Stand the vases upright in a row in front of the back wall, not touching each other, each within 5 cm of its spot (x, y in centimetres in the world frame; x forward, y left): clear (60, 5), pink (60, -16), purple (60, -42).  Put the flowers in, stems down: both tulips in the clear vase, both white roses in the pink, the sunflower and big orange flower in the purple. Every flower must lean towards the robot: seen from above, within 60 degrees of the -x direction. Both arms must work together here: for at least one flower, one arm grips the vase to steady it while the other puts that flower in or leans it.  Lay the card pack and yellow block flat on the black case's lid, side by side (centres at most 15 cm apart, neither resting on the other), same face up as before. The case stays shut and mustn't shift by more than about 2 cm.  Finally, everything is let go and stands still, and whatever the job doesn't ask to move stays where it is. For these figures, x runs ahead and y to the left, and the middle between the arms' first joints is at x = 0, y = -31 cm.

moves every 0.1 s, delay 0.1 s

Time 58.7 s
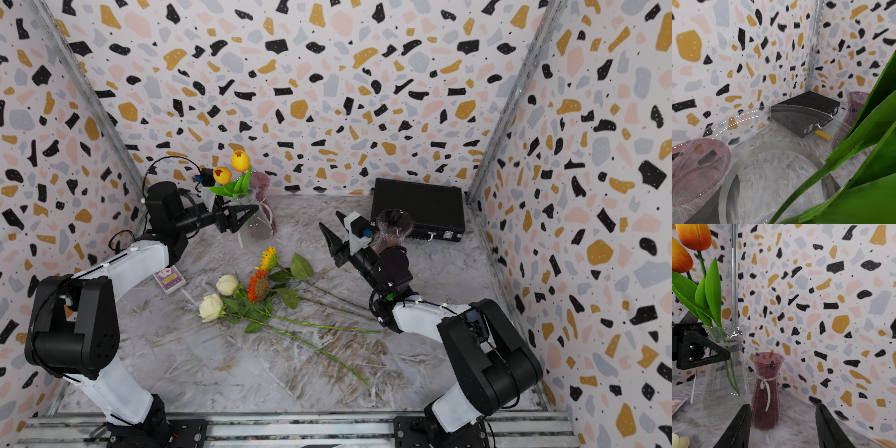C549 R501643378438479575578492562057 L450649399582509557558492419063

R530502489499510502532 L478498491
R530502490499510502522 L478501496498499498490
R532504489499510502507 L480506500498499499490
R537512485497512501500 L477510502498499499490
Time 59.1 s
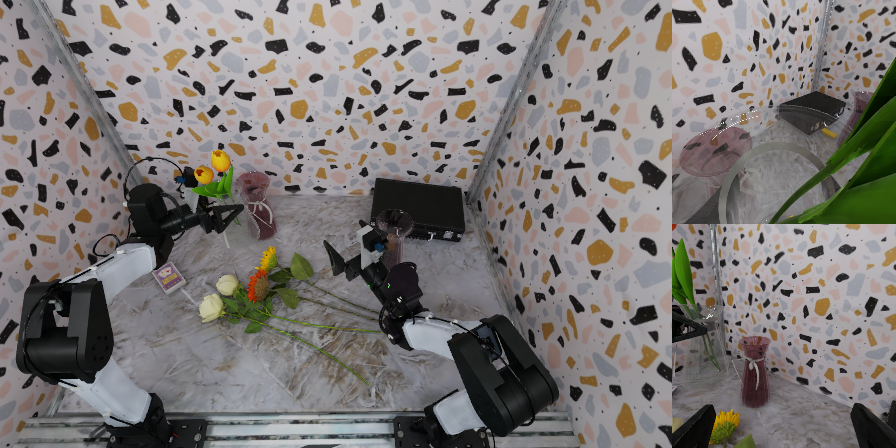C549 R509649373445484582584494554098 L441649399579508560561491421063

R528506489498509501500 L482509502
R528506491498509501500 L481514507498499500490
R532511492496510501500 L482519512498500500490
R538521489494512500500 L480524517497499501490
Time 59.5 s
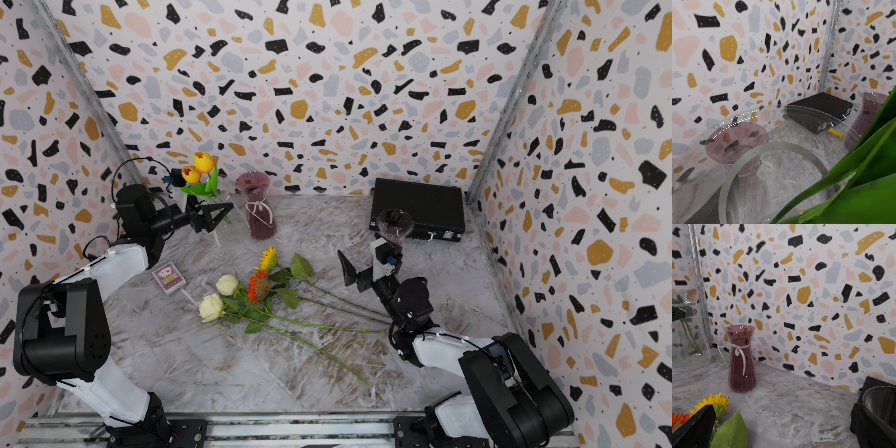C549 R518654369454487588589495546098 L435649400577507563563491423063

R528514493495509500500 L484521515
R527514496495508501500 L482515517
R530517499495508501500 L481510518502500501490
R536525498493510500500 L477511521502500501490
